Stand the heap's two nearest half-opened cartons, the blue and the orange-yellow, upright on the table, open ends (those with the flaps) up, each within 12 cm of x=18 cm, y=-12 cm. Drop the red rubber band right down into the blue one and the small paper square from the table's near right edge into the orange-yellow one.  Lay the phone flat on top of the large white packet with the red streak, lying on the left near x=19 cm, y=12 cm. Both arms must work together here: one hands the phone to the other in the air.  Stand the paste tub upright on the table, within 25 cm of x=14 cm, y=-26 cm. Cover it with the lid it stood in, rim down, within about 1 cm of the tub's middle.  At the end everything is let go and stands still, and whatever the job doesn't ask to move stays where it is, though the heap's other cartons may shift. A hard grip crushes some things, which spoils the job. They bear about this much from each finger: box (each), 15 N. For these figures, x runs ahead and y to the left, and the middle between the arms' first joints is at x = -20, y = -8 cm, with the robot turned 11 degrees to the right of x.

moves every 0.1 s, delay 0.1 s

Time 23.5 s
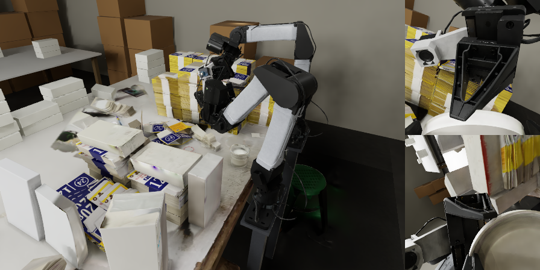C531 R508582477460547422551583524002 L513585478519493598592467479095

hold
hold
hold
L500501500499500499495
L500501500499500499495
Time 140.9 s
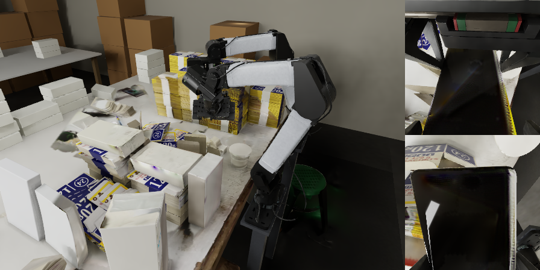C531 R510612468503596471598491481077 L509604451509575565599498489094

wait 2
L500500501500500500495
L500500501500500500495
L499500501500500500490
L499500500501500501490
L499500500501500501490
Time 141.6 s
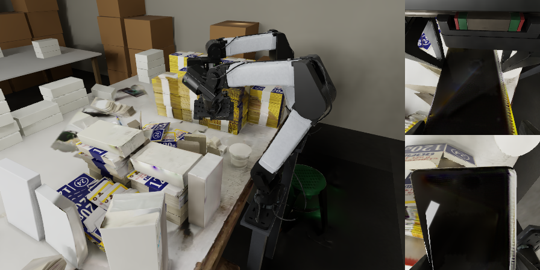C531 R510612468503596471598491481077 L509604451508575565599498490081

L500500501501500501490
L501500501500501500490
L501500501501501500490
L501500500501501500495
L501500500501501500495
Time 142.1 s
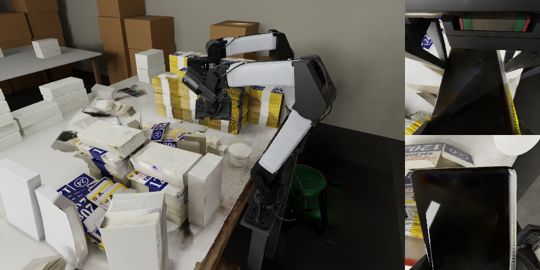C531 R511612467504596471598490481077 L509604451508576565599499490075

L501500501501501499495
L502500501501501499505
hold
L502500501
hold
hold
L502500501
L502500501
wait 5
R500500500500500500518
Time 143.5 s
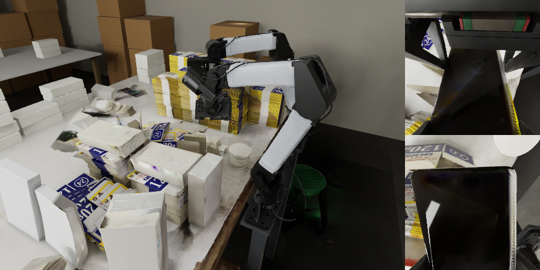C531 R511612467504596471598490481077 L508604451508575565599499490075

R500500500500500500518
R500500500500500500514
R502500501 L498499500
R502500501 L498499500
R502500500 L498499500
R503489511501499504500 L498499501
R504478521503498508500 L498499500
R505477543506492513500 L498499501
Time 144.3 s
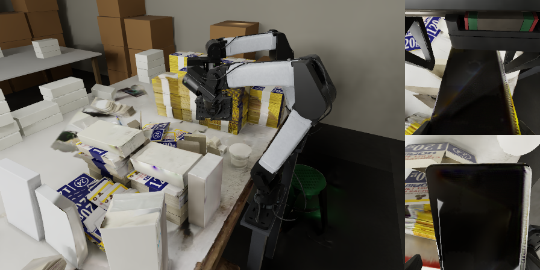C531 R510611468502596471598493482093 L509605451510575566599497488075

R507479563508487518500 L498498500
R508491576512479519500 L482492490498487501500
R508504577516472517500 L465486480498475502500
R504518563519464513500 L451481470498465503500
R502527552521459511500 L444477465498459505500
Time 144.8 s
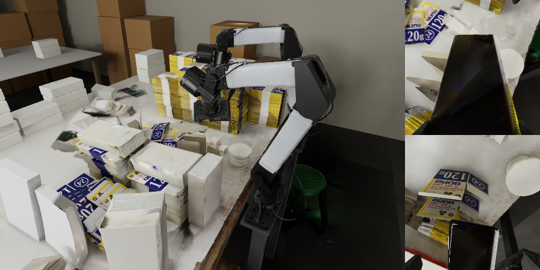C531 R512608494488597479599513500094 L504604447501576565600494504075

R500532541522456508500 L444479461498458505500
R498533535523455506500 L445484459499457506500
R496533532524455505500 L446491455500456506500
R496536533524456504500 L447496452501456508500
R497538533524457503500 L451503448502455508500
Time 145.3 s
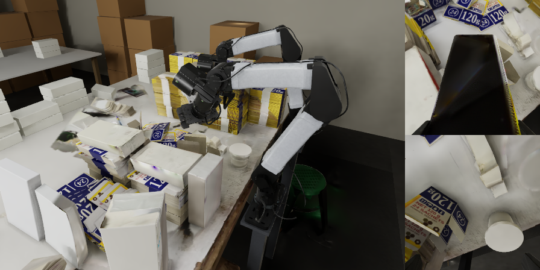C531 R512622504489599494584512552094 L487601432470577557585495552075

R496539534524458503500 L453508445502455508500
R495526527519470503500 L463501461501467508500
R494513520514481503500 L471493476500479509500
R493503514509490503500 L478486489500488510500
R497503510506495501500 L482487493499492509500
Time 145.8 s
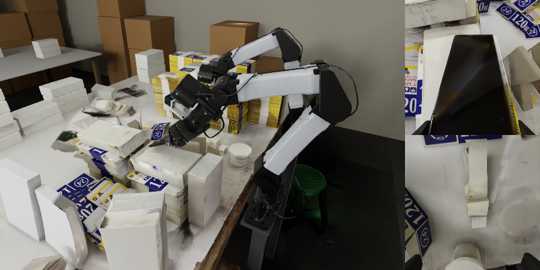C531 R511631510486599507561503579094 L479606420454577545564494577075

R501504508504497500500 L484488493499493509500
R503504507503498499500 L485489493498494508500
R504504505 L487490494498495508500
R504503503 L491492495499496506500
R502502502 L494494497499498504500
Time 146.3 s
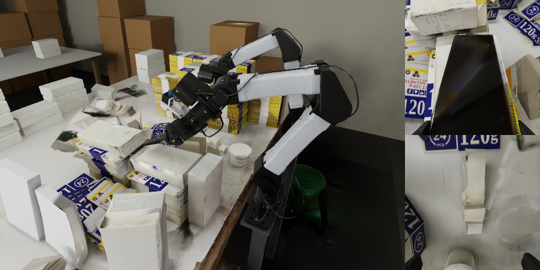C531 R511632512485598510558501581094 L476604418447574541560498580075

L498498499
hold
hold
hold
hold
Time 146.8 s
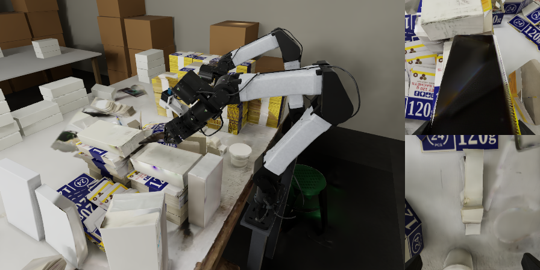C531 R511632512485598510559500581094 L475603418445573540559500581075

hold
R503522498500501500495 L501510501500500499507
R505543497500501500495 L501518501
R506560496500501500494 L501524500
R500563496500500502494 L500524499
R492555498501500505494 L499519499
R486548500502501507494 L499515499501500503500
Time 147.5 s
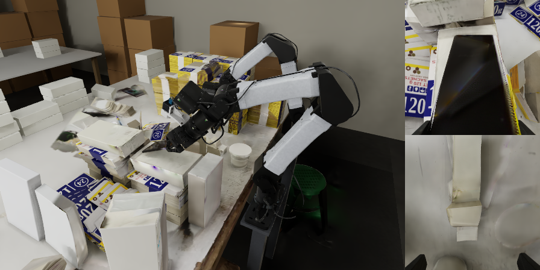C531 R518654511492599509558497581084 L476612418447575540559499581075

R482536503502501508494 L502516498
R481529503502501507500 L505519497
R482524504501501506500 L507522496
R484523504501501505500 L508525495499500497500
R487524504501500504500 L509528494499500496500
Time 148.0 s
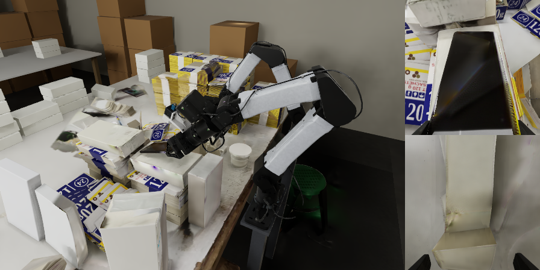C531 R515668511488599510559499581078 L476616417442570541559501581075

R488524503500500504500 L510529494499501495500
R490515502500500503500 L509524495498501495500
R491507502 L508518496498501495500
R492500501 L508514497497501495500
R492499500 L508514497497501495500
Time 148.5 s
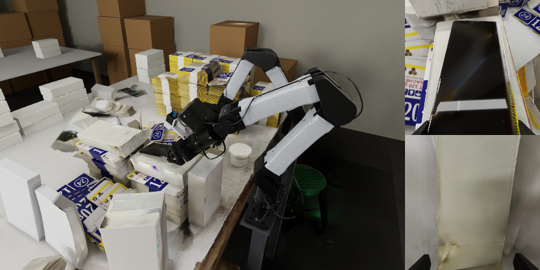C531 R514675512487599510559499581078 L477620417442570542558500581075

R494499500 L508514497497501495500
R494499500 L508514497497501495500
R495499500 L508513497497501495500
R495499500 L508512497498501494500
R496499500 L507510497498500495500
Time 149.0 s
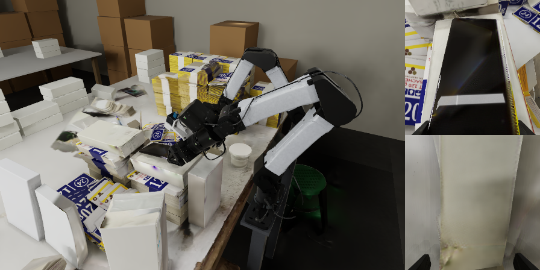C531 R513675512486598510559500581078 L477621416443571541559501581075

R497499500 L506508498499500496500
L504505499
L502502499
L501500500
hold
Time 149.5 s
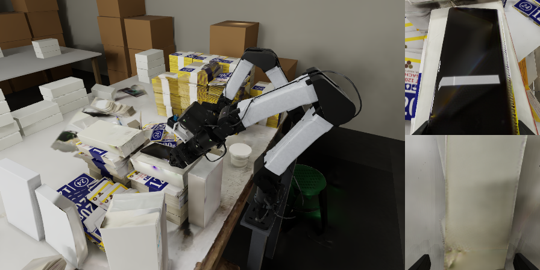C531 R512674512485598510559500581078 L478623416445573541559500581075

R501500499500500500495 L501500500500500499520
R501500500500500500495 L501500500500500499520
R501500500500500500494 L501501500500500499512
R501500500500500500494
R501500500500500500494
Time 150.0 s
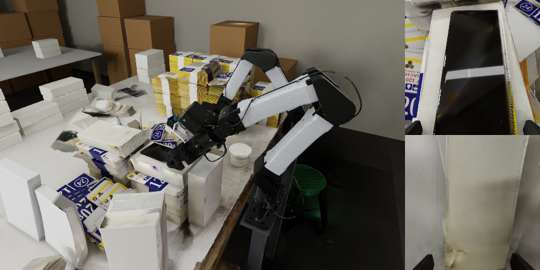C531 R512674512485598510559500581070 L478623416444573541559500581094

R501500500500500500494
R501500500500500500494
R501500500500500500494
R501500499500500500494
R501500500500500500494
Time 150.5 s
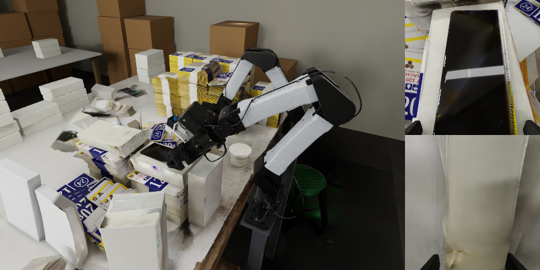C531 R512674512485598510559500581059 L478623416445573541559500581094

R501500499500500500494
R501500499500500500494
R501500499500500500494
R501500499500500500494
R502500499500500499494
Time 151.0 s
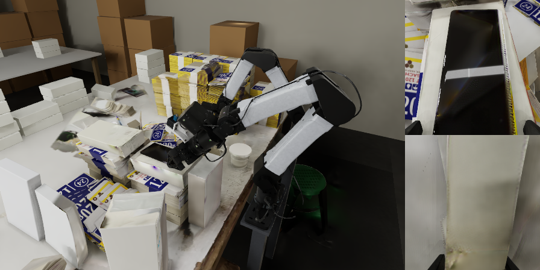C531 R512674512485598510559501581049 L478623416445573541559500581094

R501500500500500500494
R501500500500500500494
R501500500500500500494
R501500500500500500494
R500500500500500500494
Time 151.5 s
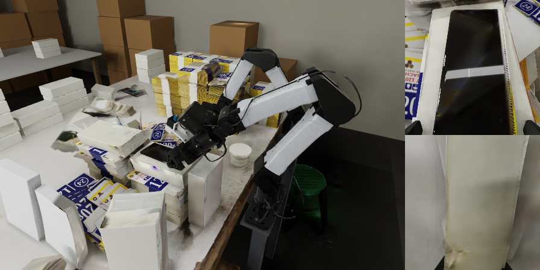C531 R512674512485598510559501581040 L478623416445573541559500581094

R501500500500500499494
R501500500500500499494
R501500500500500500495
R500500500500500500495
R500500500500500500507 L503492499
L505483498
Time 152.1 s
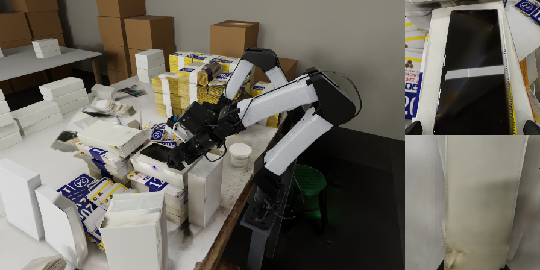C531 R512674512485598510559501581038 L478623416445573541559499581094

R498500504500504499500 L509470499
R496499509500507500500 L511458502500502502500
R493499513500510500500 L515442510500504505500
R491500517500513500500 L519432517500505507500
R488501518501514500500 L525430521500506506500
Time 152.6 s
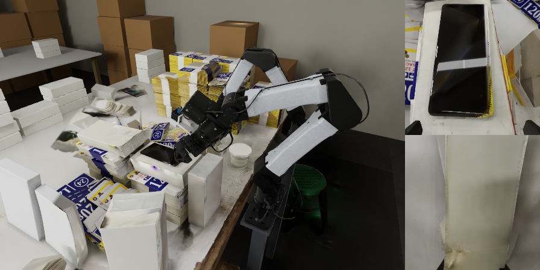C531 R512674514486598510564501577038 L487612418452577542563497578094

R488501517501514500500 L528433518500504504500
R489501518501514500500 L529436516500502502500
R491501519502514499500 L530438515499501502500
R494501515502511499500 L518455508500498503500
R497501511502508499500 L505473500501495503500
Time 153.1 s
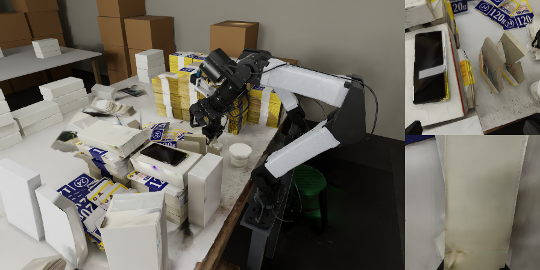C531 R508674519487598511574502568038 L501589428459578546573499568094

R499501507502505499500 L495487495502493504500
R498501506502504499500 L491487497503494505500
R498501506502503499500 L489484501505495508500
R498501506502503499500 L487482502505496508500
R498501505502502500500 L487483503505497508500
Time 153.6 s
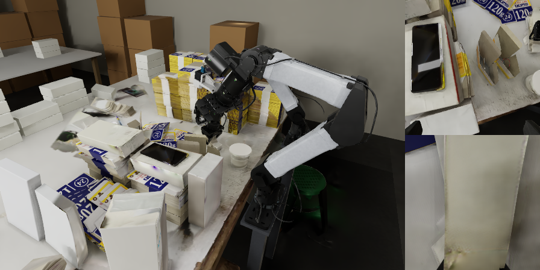C531 R508674520488599512576501565038 L502590425459581542570498571094

R499501504 L489484504505498507500
R499501503 L491486504504499507500
R499501502 L495491503503500505500
L497495502501500503500
L500498501
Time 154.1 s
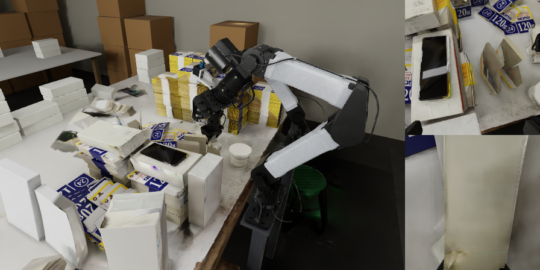C531 R508674521489598514577500564038 L499586426453577544569500573094

hold
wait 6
R499501501
R498502502
R497502504
R495502507
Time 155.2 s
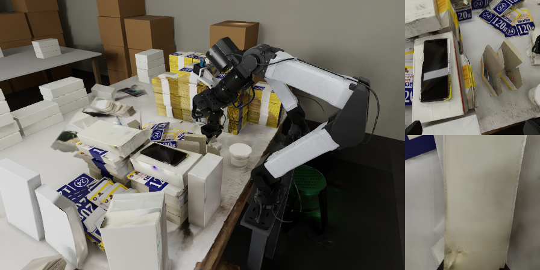C531 R507674521488598514577500564038 L499586426453576544568500573094

R494502509
R494502509
R496502508
R497502507
R500502503499499498500
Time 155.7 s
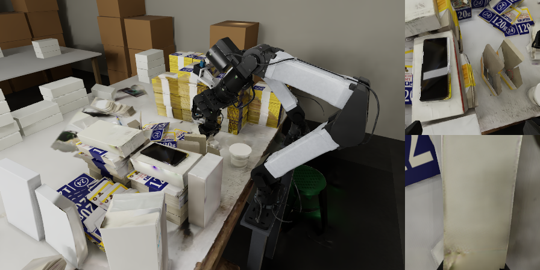C531 R504675526486598515578501563038 L499586426453577544568500573094

R502502500498499497500
R504502498498498497500
R504502497498498497500
R505502497498498497500
R505502497498499498500
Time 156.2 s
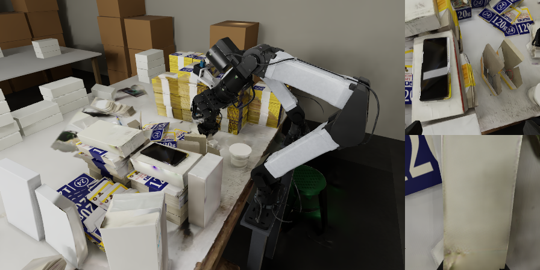C531 R503675527487598515577501563038 L499586426453577544568500573094

R505502497498499498500
R504502496
R504501496
R504502496
R503501497
R502501497
R503501497
R503501498
R503501498
R503501498
R503501498
R502501498
R502501498
R502501498
R502501498
R502501498
R502501498
R502498498
R502495498
R503493496
R504492494
R507493491
R509492489
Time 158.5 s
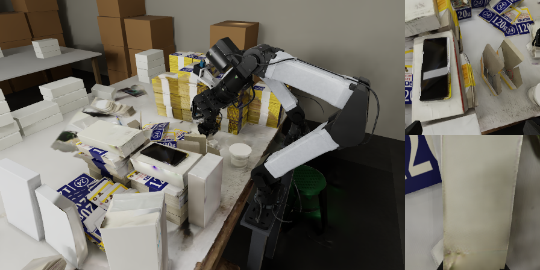C531 R503675527487598515577500564038 L499586426453577544568500573094

R509494488
R505495489
R502497492
R500499494
R500499495
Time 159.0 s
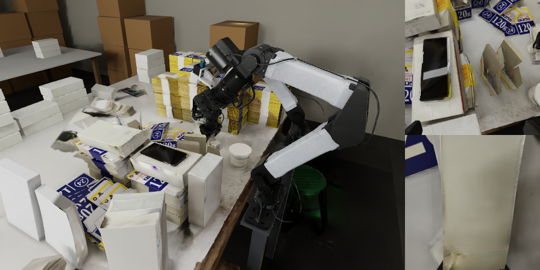C531 R506675525489598514577500564038 L499586426453577544568500573094

R500499495
R500498495
R500499495
R500498495
R499498495
R499498496
R499498497
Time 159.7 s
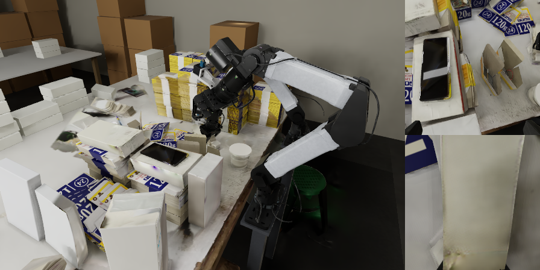C531 R506675524489598515577499563038 L499586426453577544568500573094

R498498498
R498498499
R498498499
R498498499
R498498499
R498498500
R498499500
R498499500
R498499500
R498499500
R499499500500499500540
R498499500500499500540
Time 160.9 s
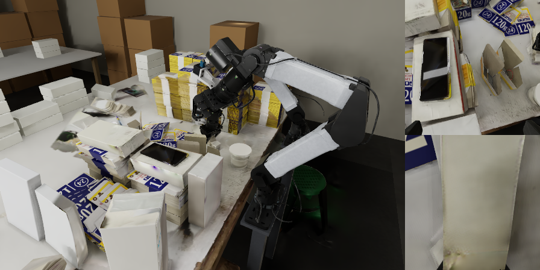C531 R507675522489599513577500564055 L499586426453577544568500573094

R497498504502500501523
R494497509504501503500
R493497510504501503500
R494497509504501503500
R497483506504501502500
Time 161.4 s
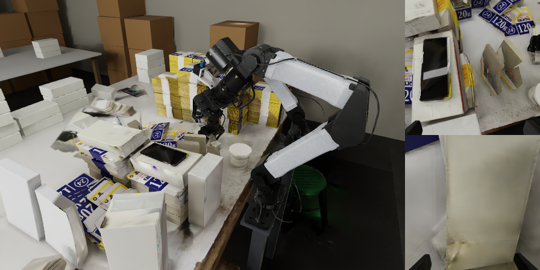C531 R507675521490599511577501564077 L499586426453577544568500573094

R500469502503501502500
R503455499
R505447497
R508444496502498501500
R513444495502496499500
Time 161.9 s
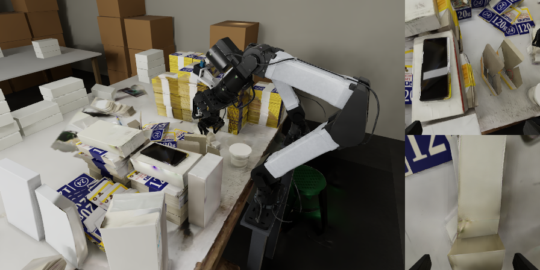C531 R506660522485598514577502564077 L499586426453577544568500573094

R517439498503492500500
R518433501505489502500
R519429504506486503500
R520429506507485503500
R521431508507484502500
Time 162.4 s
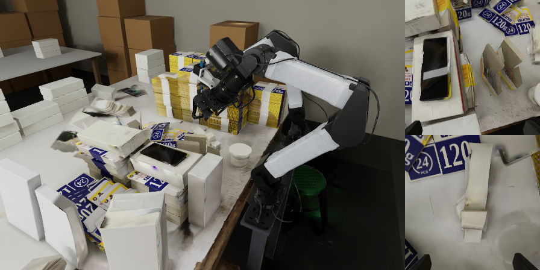C531 R510633521476595517568504574077 L499586426453577544568500573094

R519430508506484503500
R515426508506484504500
R513423507506483505500
R510447502504487503500
R508472499501491501500
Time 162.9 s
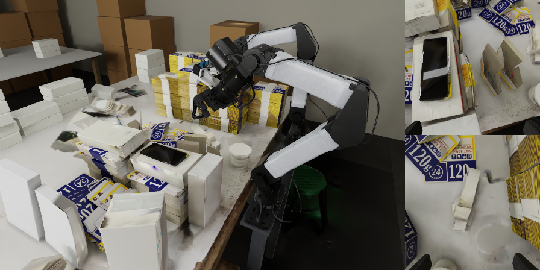C531 R515606526465591522554500584077 L499586426453577544568500573094

R506494496499495498500
R503499497498497498500
R500497498
R498496499
R497496500
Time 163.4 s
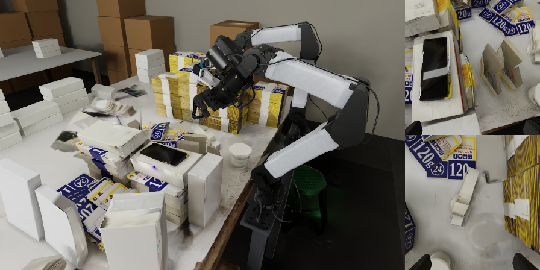C531 R517605525467592520550499586077 L499586426453577544568500573094

R497496501
R497498501
R498500500
hold
hold
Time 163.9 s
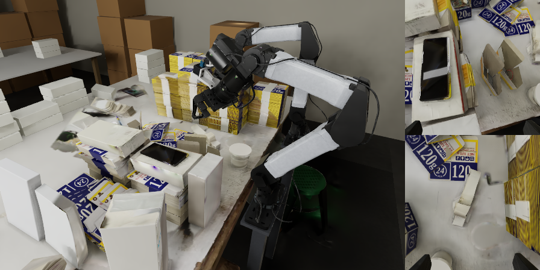C531 R516604525466592520550500587077 L499586426453577544568500573094

hold
hold
hold
hold
hold
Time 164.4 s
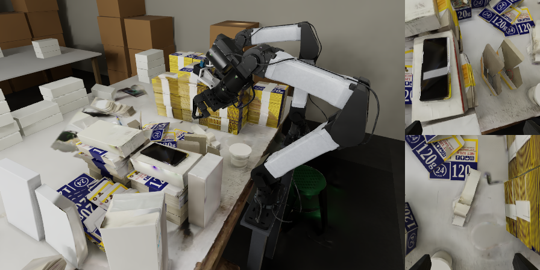C531 R516604525466592519550500587077 L499586426453577544568500573094

hold
hold
hold
hold
hold
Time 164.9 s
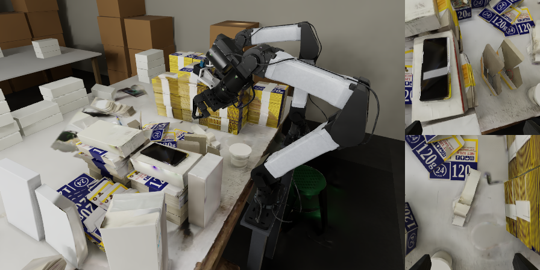C531 R516604525466592519550500587077 L499586426453577544568500573094

hold
hold
hold
hold
hold
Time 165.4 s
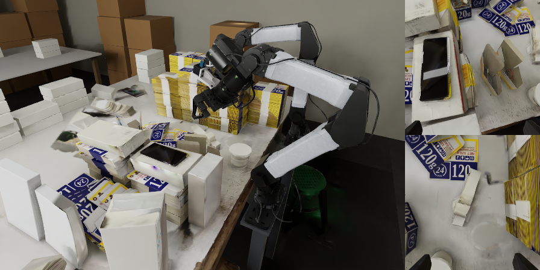C531 R516604525466592519550500587077 L499586426453577544568500573094

done
